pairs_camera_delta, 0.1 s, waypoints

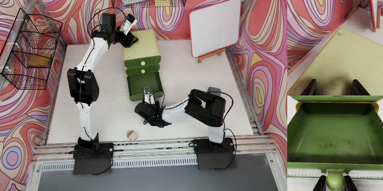R 21 19 1002, -14 -53 84, 98 -16 7, 24. L -55 -314 953, 63 -22 74, 65 67 -36, 51. Camera 933, -2 -47 -88

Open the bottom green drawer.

R: position x=+4 y=+2 z=+1 rotation rx=-0.8 ry=+0.6 rz=+0.3 grip=-11 | L: position x=+0 y=+7 z=+8 rotation rx=-2.0 ry=-0.3 rz=+0.2 grip=-1
